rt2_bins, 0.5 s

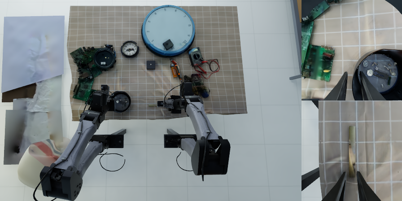R 219 -150 23, 0 43 -90, 100 0 0, 26. L 248 208 35, 41 3 -91, -1 -100 -4, 31. Camera 161 -44 823, 11 0 -99, 0 -100 0

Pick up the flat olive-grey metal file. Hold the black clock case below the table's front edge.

0 127 123 155 128 130 128 154 123 127 178 128 127 128 167
